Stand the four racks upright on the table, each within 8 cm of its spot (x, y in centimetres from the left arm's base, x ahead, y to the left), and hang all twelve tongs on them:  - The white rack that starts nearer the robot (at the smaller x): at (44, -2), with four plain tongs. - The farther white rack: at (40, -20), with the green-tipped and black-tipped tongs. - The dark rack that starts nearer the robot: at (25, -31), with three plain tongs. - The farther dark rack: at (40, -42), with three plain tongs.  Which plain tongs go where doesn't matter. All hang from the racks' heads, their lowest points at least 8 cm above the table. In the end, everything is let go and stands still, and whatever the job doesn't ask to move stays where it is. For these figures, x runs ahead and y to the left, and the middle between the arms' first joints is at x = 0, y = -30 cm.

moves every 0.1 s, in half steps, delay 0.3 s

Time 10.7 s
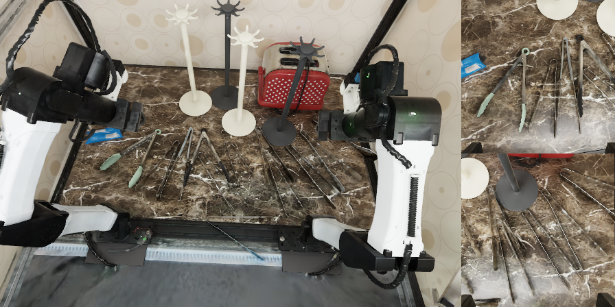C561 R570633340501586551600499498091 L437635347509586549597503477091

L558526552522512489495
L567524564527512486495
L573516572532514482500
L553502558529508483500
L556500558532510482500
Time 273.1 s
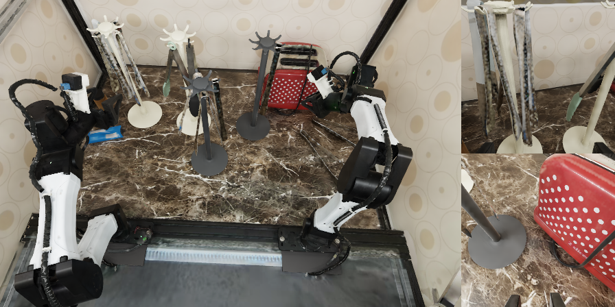C561 R569670392448565556575502566023 L420638370528513595596503472073

R545568451458502463500
R545564451458502463500
R543562453456500465500
R540556453459500467500
R527542460468498476500
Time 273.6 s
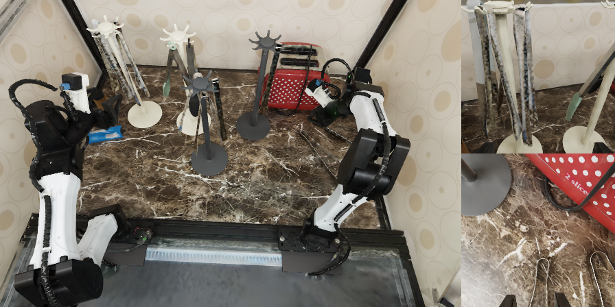C561 R578683386468586539578500563029 L420638370528513595596503472073

R519536464471498479500
R512528469475498483500
R510526472477498484500
R507524472478498485500
R502518476482498491500
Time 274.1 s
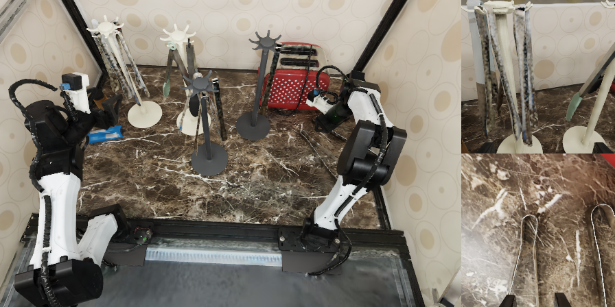C561 R586692381485596522579498562029 L420638370528513595596503472073

R499516479483498492500
R498516480483498492500
R498518480483498492500
R498520478483498492500
R496514479485498496500
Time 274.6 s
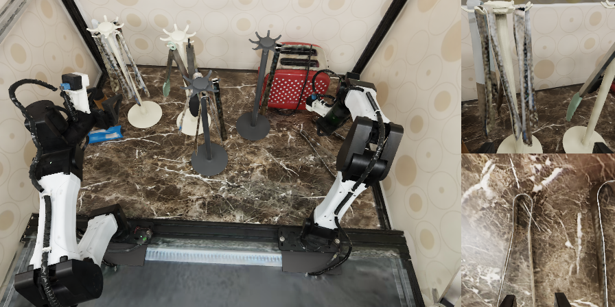C561 R589695380494599513578496562029 L420638370528513595596503472073

R492508481488498498500
R490504484490498500500
R487504484492498501500
R486504486493498502500
R486504486493500502500
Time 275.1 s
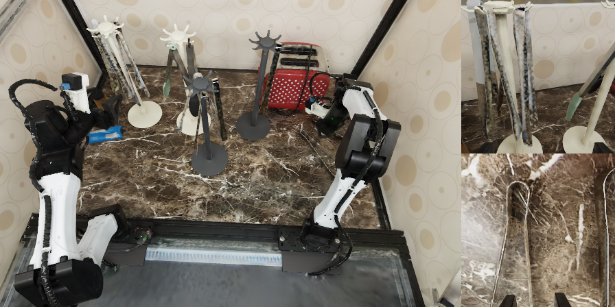C561 R590697379499600509578495563029 L420638370528513595596503472073

R488504486493500502500
R492504488495500503500
R496504492
R498504496
R498504496
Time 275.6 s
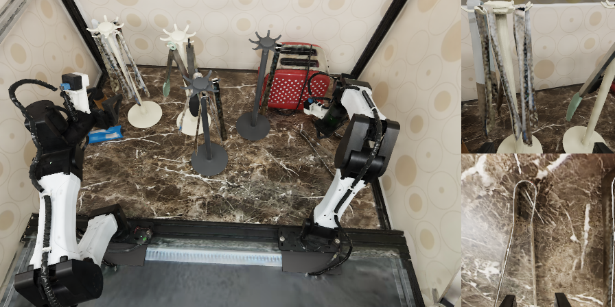C561 R589697378499600507577497564029 L420638370528513595596503472073

R498502499
hold
R500518503502500501495
R501534508503500500495
R502546510503500500492
R504548514504500498495
R503540515506500499500
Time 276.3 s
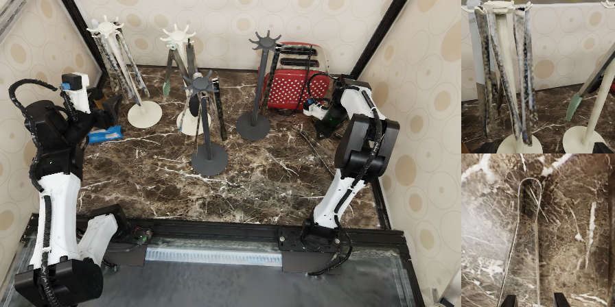C561 R588698377498600505577498564026 L420638370528513595596503472073

R505534517507500498500
R503530515507500498500
R504526514507498498500
R503524513506500499500
R504520511
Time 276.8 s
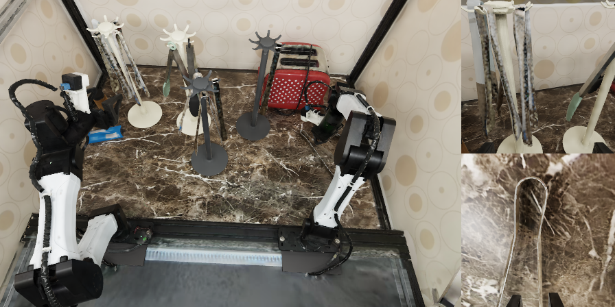C561 R588707377498600504577499564020 L420638370528513595596503472073

R502520507
R502520504503498500500
R500518503
R502512507
R502508507
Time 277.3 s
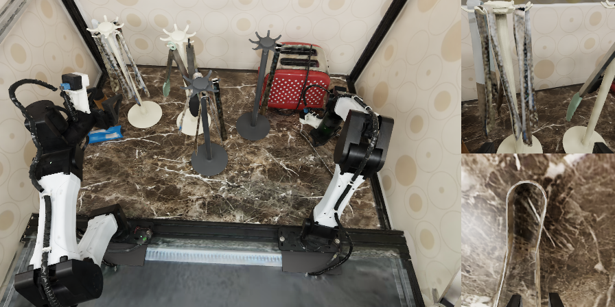C561 R588711377498600504577499564020 L420638370528513595596503472073

R502504507
R502504507
R502502504
R502502504
R500502503
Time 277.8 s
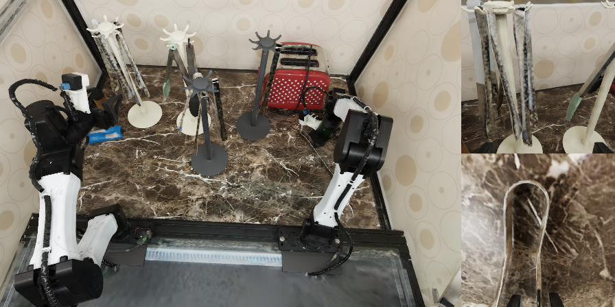C561 R588713377498600504577499564020 L420638370528513595596503472073

hold
hold
hold
R500500500500500500480
R500500500500500500480
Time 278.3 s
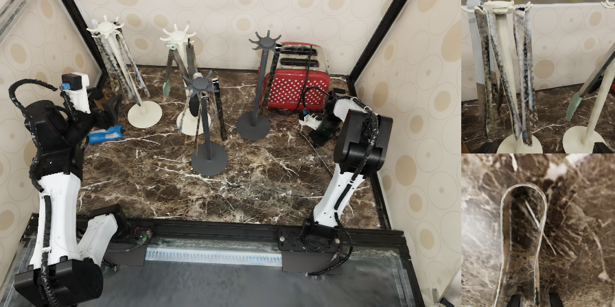C561 R588713377498600505577498564020 L420638370528513595596503472073

R500500500500500500495
hold
hold
hold
R500476500
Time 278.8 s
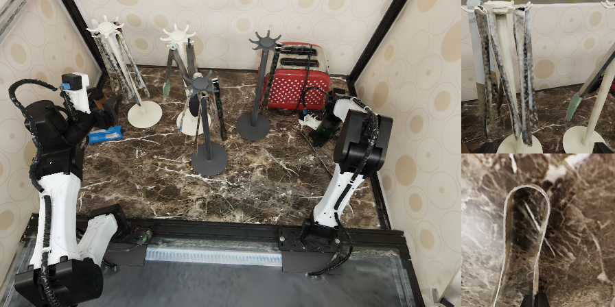C561 R588713377498600505577498564003 L420638370528513595596503472073

R501454498
R501430498
R500408503
R484384500514506498498
R468368495524510499498
R449354487533516501498
R437352483537520502498
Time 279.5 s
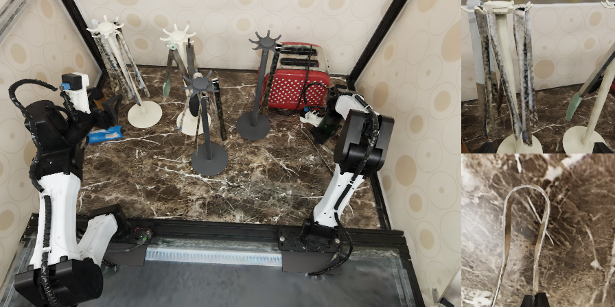C561 R588708378498600504577499564003 L420638370528513595596503472073

R430364475537524504498
R430372475539526506498
R429384476542526508498
R432388479545528511498
R437398483548528510498
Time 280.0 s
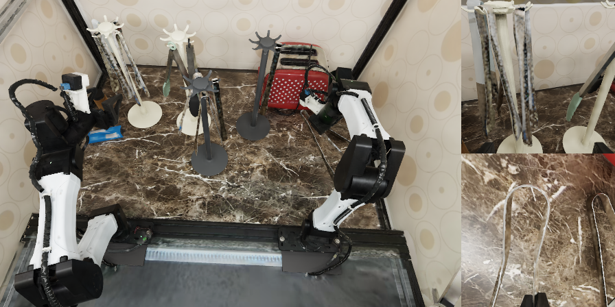C561 R580684376499597524580486558003 L420638370528513595596503472073

R442400492551530510498
R446402500554530513498
R448402504556530514498
R451404507559530516498
R451402510560530518498
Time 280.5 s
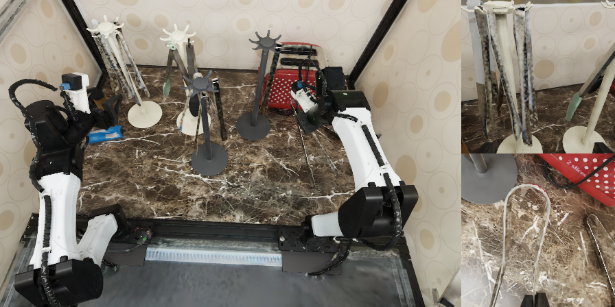C561 R563665369497588547586478546003 L420638370528513595596503472073

R452402515563530520498
R454398519565530521498
R454396522567530526498
R456392523567532528498
R457390525569532530498
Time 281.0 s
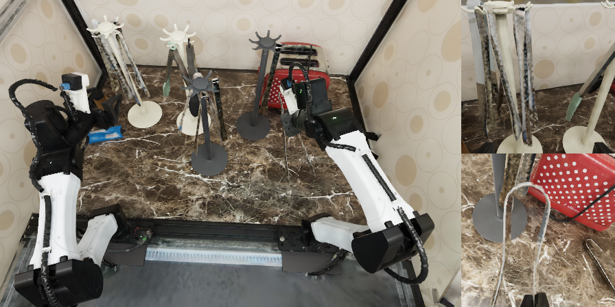C561 R548653366495571571591474532003 L420638370528513595596503472073

R460386524569534532498
R464384522569534535498
R467380522570534538498
R473382524570536538498
R476386527567538538498
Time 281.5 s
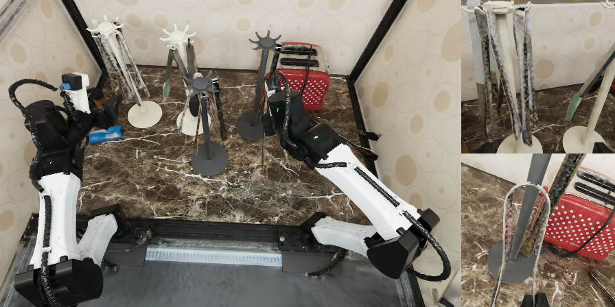C561 R534645366495547588595475518003 L420638370528513595596503472073

R487392536564540539498
R497394542564540539498
R515404535554534535498
R524416522543528529498
R528422513536522526498
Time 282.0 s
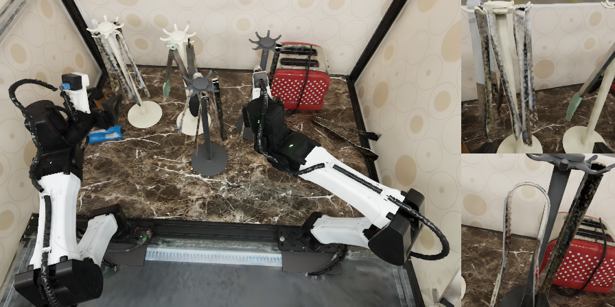C561 R523635371503518598599483500003 L420638370528513595596503472073

R528432510530518524498
R528444513525518520498
R525454510522516518498
R522458502519512515498
R520458498516510515498
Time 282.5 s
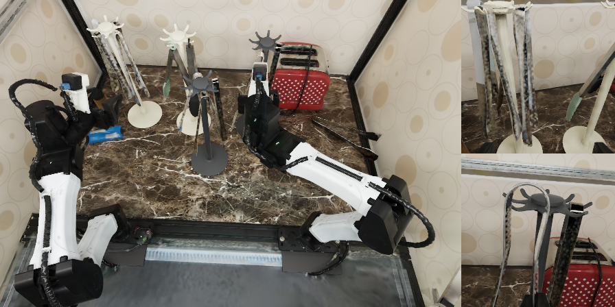C561 R523629377512502599599492488003 L420638370528513595596503472073

R519460495516508515498
R519462495513508516498
R519464495513508516498
R517470495510506513498
R512472494510504510498
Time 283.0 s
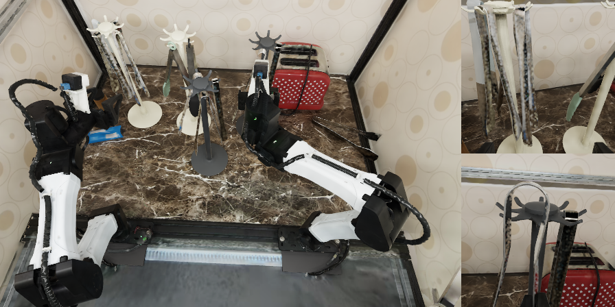C561 R524627378515499599599493485003 L420638370528513595596503472073

R507478495507502508498
R504482495505500507498
R503488497
R501490498
R498494499
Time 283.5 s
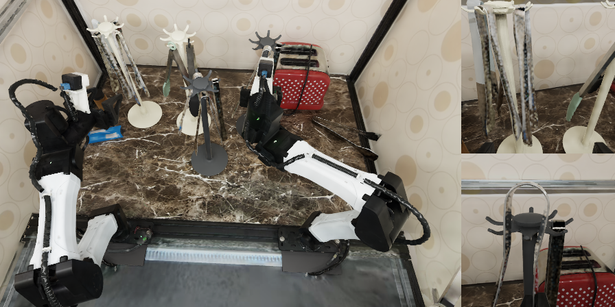C561 R525625378519495598598499481003 L420638370528513595596503472073

hold
hold
hold
hold
hold
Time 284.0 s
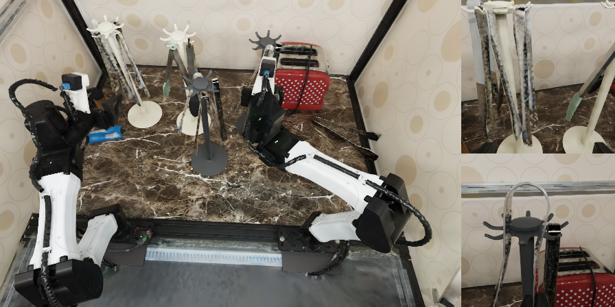C561 R526624378519495598598500481003 L420638370528513595596503472073

hold
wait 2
R496502512
R494500523
R495502529
R492510532
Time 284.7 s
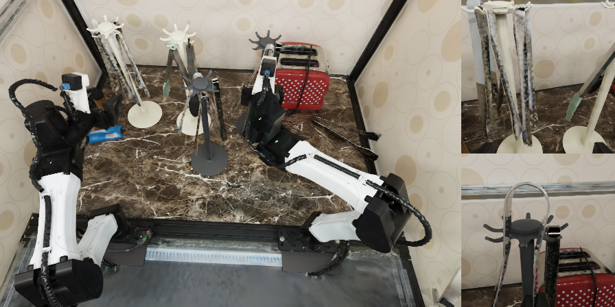C561 R526623378519494598598501481003 L420638370528513595596503472073

R492518529497498495498
R494516526497498495498
R496514525
R497510526
R498512532
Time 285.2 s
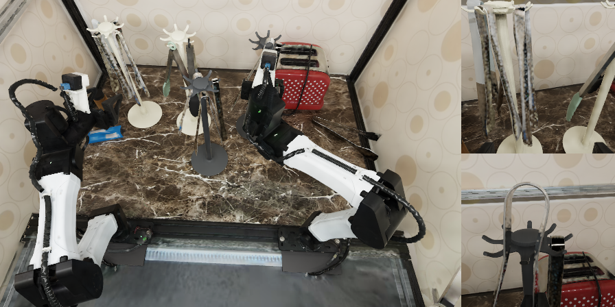C561 R526621382519494598598502481003 L420638370528513595596503472073

R498516537
R497526536
R494532533
R492542522498498493498
R494544513498498490498
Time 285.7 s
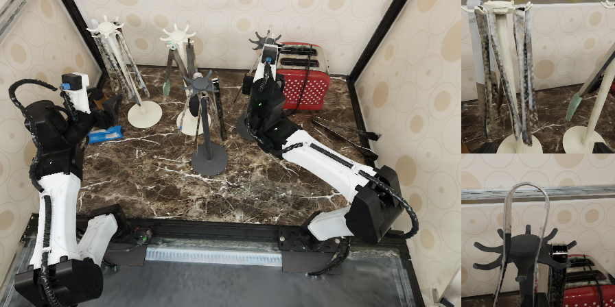C561 R527621386519494598598501481003 L420638370528513595596503472073

R497542507498500490498
R499548507497500487498
R499546507496500486498
R499548507496500486498
R499546507496500486498
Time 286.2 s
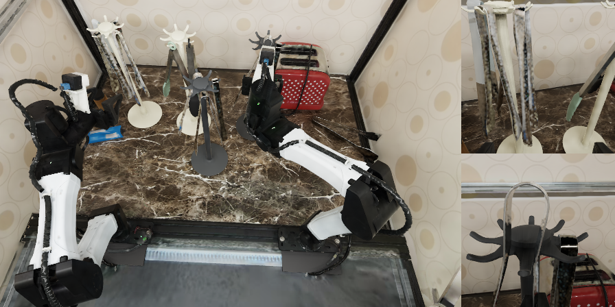C561 R527625389518494598598499482003 L420638370528513595596503472073

R499540507496502489498
R499542507496502489498
R501542506496502489498
R501544506495502491498
R501540506495502491498
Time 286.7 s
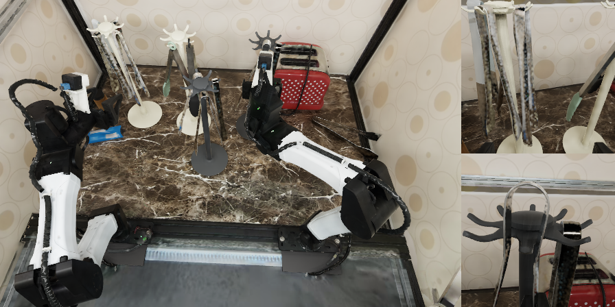C561 R527629389518493598598495482003 L420638370528513595596503472073

R501534506496502492498
R502532504496502492498
R501532506495500493498
R501532506495500493498
R501532506495500493498
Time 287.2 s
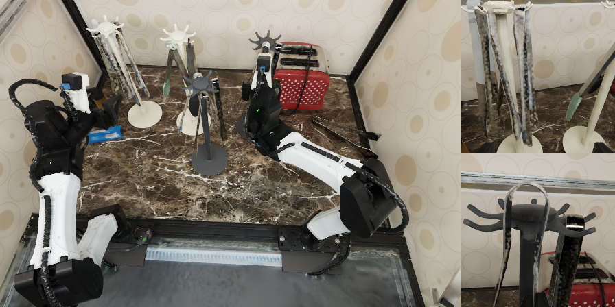C561 R527630389518493598598493482003 L420638370528513595596503472073

R499528504495502493498
R497518503
R500504500
hold
hold
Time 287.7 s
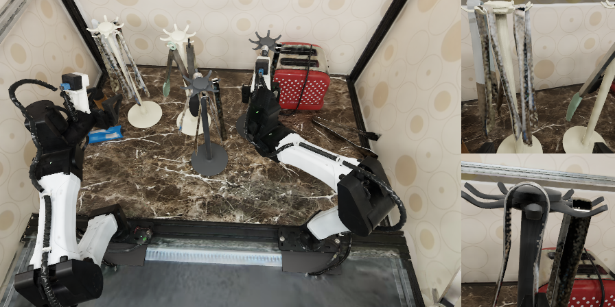C561 R527634390518495598598490482003 L420638370528513595596503472073

hold
R501500498500500500514
R501500498500500500513
R501500498500500500510
hold
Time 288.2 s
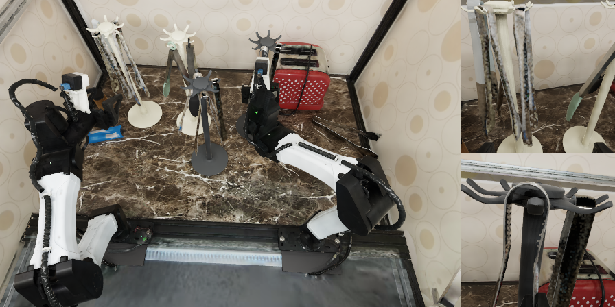C561 R527635390518495598598490482004 L420638370528513595596503472073

hold
hold
R504502498499496507500
R506502499502492517500
R510500500501482518500
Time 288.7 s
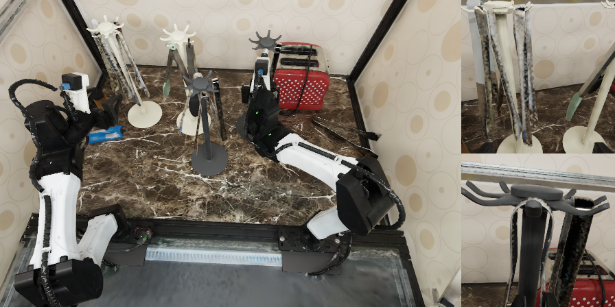C561 R527634390518494598598490482015 L420638370528513595596503472073

R512496502501474518500
R513496503500464513500
R508498506499454507500
R505500509499450504500
R497502510497448500500
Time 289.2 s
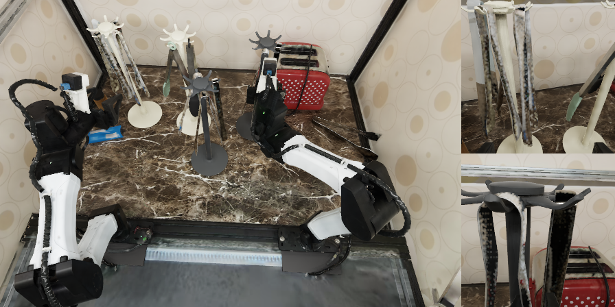C561 R530635390514495599599496486015 L420638370528513595596503472073

R488504511497444500500
R484504510496442499500
R484504510496440499500
R482504509494438501500
R480500509496436502500
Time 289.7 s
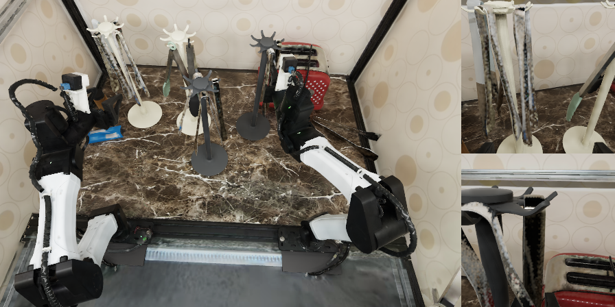C561 R537634393488494599599499511015 L420638370528513595596503472073

R476498511497434500500
R473494514497434500500
R472492513497432500500
R473490511497432500500
R474490510497436500500
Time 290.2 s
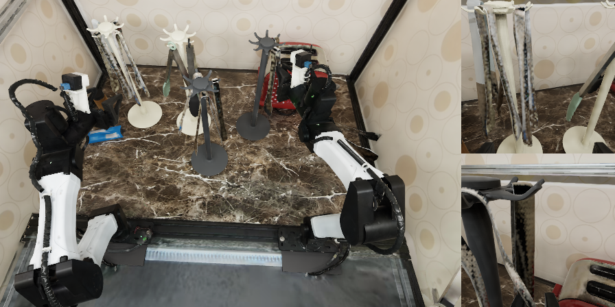C561 R540636397458497591591499542015 L420638370528513595596503472073

R476490501499450502500
R476492498499456502500
R479492501499456502500
R484490507498458499500
R490492510498462499500
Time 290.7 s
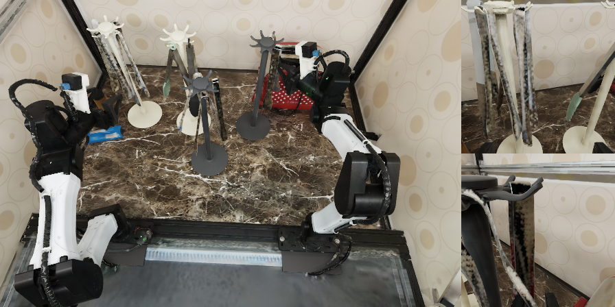C561 R539636401431498573573499569015 L420638370528513595596503472073

R489494507497464500500
R490498502497472500500
R493502499496482499500
R497502497496490499500
R497500500497492500500
